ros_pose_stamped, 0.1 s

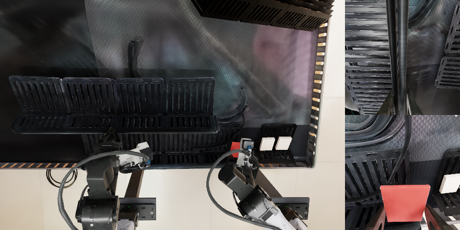R 283 -87 133, 38 -6 -92, -7 -100 3, 55. L 397 313 305, 56 0 -83, -83 1 -56, 17. Camera 603 157 1126, -18 -1 -98, 0 -100 1
right_pose: {position: {x: 0.2832, y: -0.0870, z: 0.1330}, orientation: {x: 0.980, y: -0.029, z: 0.197, w: 0.023}}
right_gripper: {position: 0.0547}
left_pose: {position: {x: 0.3970, y: 0.3128, z: 0.3049}, orientation: {x: -0.674, y: 0.678, z: -0.206, w: 0.211}}
left_gripper: {position: 0.0168}

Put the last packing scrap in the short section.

right_pose: {position: {x: 0.2738, y: -0.1526, z: 0.1423}, orientation: {x: 0.978, y: -0.001, z: 0.206, w: 0.005}}
right_gripper: {position: 0.0136}
left_pose: {position: {x: 0.3952, y: 0.3114, z: 0.3042}, orientation: {x: -0.674, y: 0.678, z: -0.207, w: 0.210}}
left_gripper: {position: 0.0000}
